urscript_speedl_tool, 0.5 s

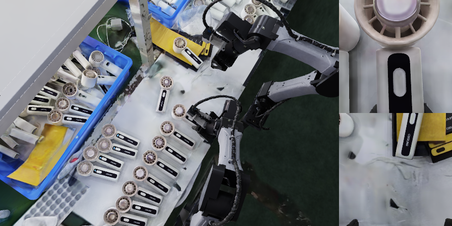R 184 823 474, -30 93 19, 54 0 84, 79. L 109 968 255, -50 80 32, 55 1 84, 39. Camera 1015, 0 95 30, 100 0 0

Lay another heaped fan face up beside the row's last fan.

speedl(in_tool([0.000, 0.000, 0.000, 0.00, 0.00, 0.00]), a=5) # right
rq_move(40) # right
speedl(in_tool([-0.014, -0.026, 0.038, 0.04, 0.07, 0.02]), a=5) # left
rq_move(222) # left
